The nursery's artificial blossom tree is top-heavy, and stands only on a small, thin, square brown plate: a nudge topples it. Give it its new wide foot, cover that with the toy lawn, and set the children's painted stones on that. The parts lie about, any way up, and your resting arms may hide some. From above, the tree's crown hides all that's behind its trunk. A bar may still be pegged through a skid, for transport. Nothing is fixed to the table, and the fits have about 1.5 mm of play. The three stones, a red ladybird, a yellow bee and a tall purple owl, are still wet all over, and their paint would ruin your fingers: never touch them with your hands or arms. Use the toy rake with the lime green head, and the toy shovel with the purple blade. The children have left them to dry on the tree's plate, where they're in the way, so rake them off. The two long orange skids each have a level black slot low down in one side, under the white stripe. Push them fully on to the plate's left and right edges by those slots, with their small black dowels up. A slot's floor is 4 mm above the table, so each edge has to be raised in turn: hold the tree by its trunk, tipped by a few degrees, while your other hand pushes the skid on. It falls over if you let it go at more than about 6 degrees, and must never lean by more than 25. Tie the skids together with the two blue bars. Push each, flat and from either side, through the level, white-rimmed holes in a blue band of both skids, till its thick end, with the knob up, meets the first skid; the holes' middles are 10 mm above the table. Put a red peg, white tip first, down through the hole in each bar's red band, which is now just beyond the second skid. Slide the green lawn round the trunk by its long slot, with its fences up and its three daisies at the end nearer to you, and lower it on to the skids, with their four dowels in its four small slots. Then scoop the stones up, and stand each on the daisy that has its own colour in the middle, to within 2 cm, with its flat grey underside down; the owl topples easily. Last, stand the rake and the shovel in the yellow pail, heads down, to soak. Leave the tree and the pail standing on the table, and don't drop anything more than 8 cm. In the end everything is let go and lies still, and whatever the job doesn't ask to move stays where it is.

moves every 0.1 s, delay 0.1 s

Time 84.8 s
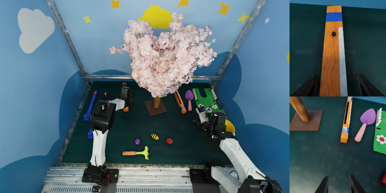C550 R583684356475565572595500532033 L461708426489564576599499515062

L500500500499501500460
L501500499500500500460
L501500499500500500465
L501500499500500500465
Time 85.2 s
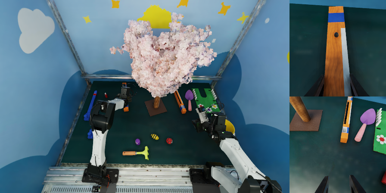C550 R583684356475565572595500532033 L460708426490564576599499514036

L501500499500500500465
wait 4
R493501507502496502500 L501487497
R486502514505492504500 L501473495
R478502520507488506509 L504470481
R473500523509485507509 L506468467500498500490
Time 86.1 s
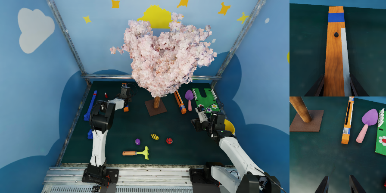C550 R582686358472564572594502535035 L460707426489565576599499514036

R472498522511484507505 L510468462501497500490
R473496522512483507506 L514470461504496499490
R473495522512483507506 L515472462505495499490
R472495522512483507500 L512476460506494499490
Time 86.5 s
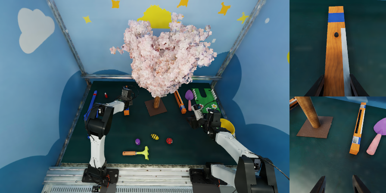C550 R575688365459558571589506546044 L464704413490568573599501513036

R477492516511486505500 L506476475506494499490
R477489517512486505506 L509475478507493499490
R476487520513486506506 L514475477507492499490
R474490523513484507500 L520477468506492499490
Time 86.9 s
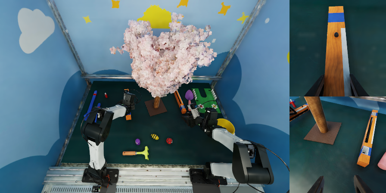C550 R569690370448551568582508556050 L468702403488568572599501515036

R479489518511487505500 L515478476506493499490
R477486520513486506506 L516478479506492499490
R473486523514484507506 L517479480506490500490
R474490522513484507500 L515481481505490500490
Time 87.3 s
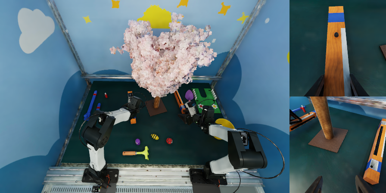C550 R564690376438543565575509566055 L477700394488567573599500516036

R472492521513483507500 L525479485505491500490
R470489522515481508500 L529475492506490499490
R473489520513483507500 L523473499507490499490
R473491518513483507500 L525481505505490500490
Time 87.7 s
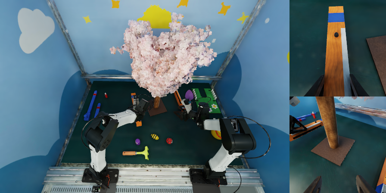C550 R557691383426533558564508576056 L487697389486567573598499519036

R473491516512483507500 L524491508502490502490
R473493517511484508500 L525494511502490503490
R471496519511482509500 L519503507502492503490
R471497518511482509500 L508510503502493503490
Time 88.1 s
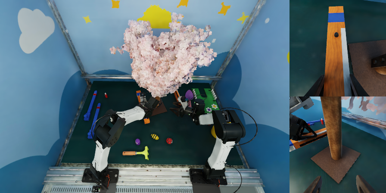C550 R550691390416522550552504585056 L499695393484566573597498523036

R476496514509484508500 L499511501502493503490
R480495508507487506500 L495512501503494503490
R484495505506489505500 L496508502504495502490
R486498505505490504500 L497506503505496501490
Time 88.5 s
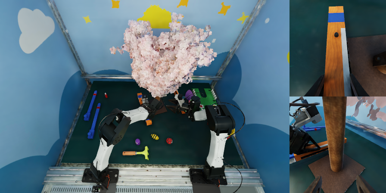C550 R544690396409512540540499592056 L501702392481568571597500526036

R488502504503492504500 L497507502505496501490
R490504501501494503500 L496508501505496502490
R493503499500495502500 L495507500504496502490
R494502498499497501500 L495506500504496502490
